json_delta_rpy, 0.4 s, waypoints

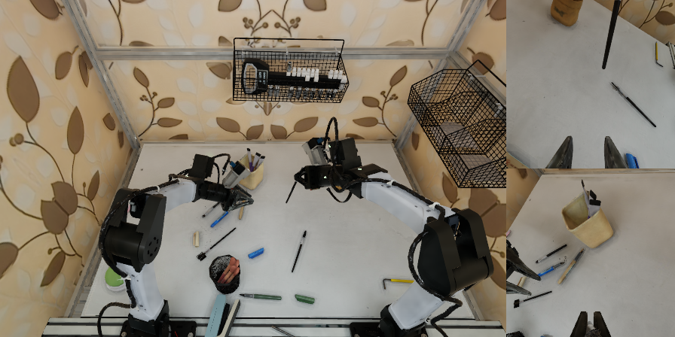R 405 -86 187, 47 63 -62, 45 -78 -44, 6. L 366 70 123, 9 -89 -45, -88 -28 38, 27. Camera -141 44 857, 66 1 -75, 1 -100 -1

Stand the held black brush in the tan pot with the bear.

{"right": {"position": {"x": 46.1, "y": -149.6, "z": 28.8}, "rotation": {"roll": -18.5, "pitch": -7.5, "yaw": -37.7}, "grip": 0.00}, "left": {"position": {"x": 19.4, "y": 118.4, "z": -46.7}, "rotation": {"roll": 17.1, "pitch": -13.2, "yaw": 19.8}, "grip": 0.31}}
